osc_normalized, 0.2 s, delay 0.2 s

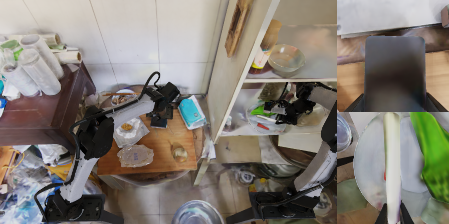R 370 -487 29, 10 16 -98, 95 -32 5, 15. L 411 76 48, 39 2 -92, -9 -99 -5, 75. Camera -103 29 842, 55 1 -84, -1 -100 -2

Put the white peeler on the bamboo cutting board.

[0.004, -0.001, -0.001, 0.000, 0.000, 0.000, 0.81, -0.016, 0.013, -0.056, 0.014, 0.027, -0.003, -0.36]
